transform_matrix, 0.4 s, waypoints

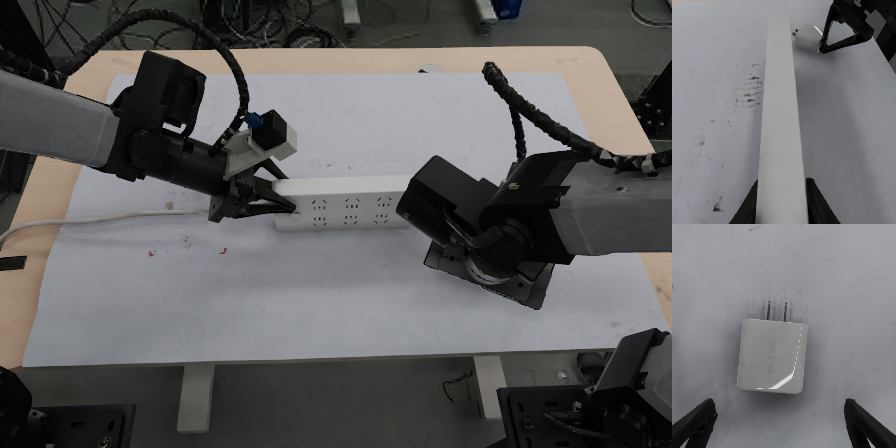R 188 -213 37, 36 -26 -90, -48 -88 6, 93. L 280 37 69, 0 -84 -55, -100 0 0, 31. Camera -83 -2 566, 54 -4 -84, -4 -100 2
right matrix: 0.800 -0.478 0.362 0.188 -0.408 -0.877 -0.255 -0.213 0.439 0.057 -0.897 0.037; gripper: 0.093
left matrix: 0.002 -1.000 0.003 0.280 -0.546 -0.003 -0.838 0.037 0.838 0.000 -0.546 0.069; gripper: 0.031

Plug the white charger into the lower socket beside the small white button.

right matrix: 0.490 -0.546 0.679 0.204 -0.303 -0.837 -0.455 -0.218 0.817 0.016 -0.576 0.041
left matrix: 0.003 -1.000 0.002 0.280 -0.544 -0.004 -0.839 0.037 0.839 0.001 -0.544 0.069
